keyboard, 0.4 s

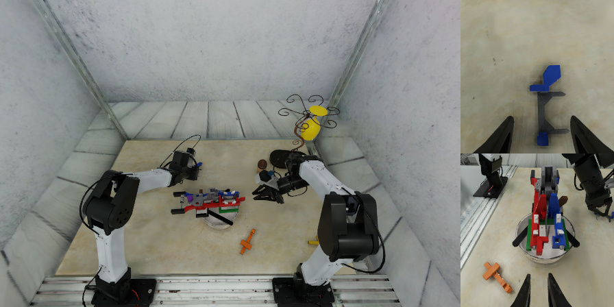R 99 618 332, -87 49 -10, -10 3 99, 18. L -193 758 550, 15 73 66, 97 0 -23, 56. Camera 792, 0 75 66, 100 0 0

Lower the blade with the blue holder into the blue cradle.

R> x1 L> d1 f8 w7
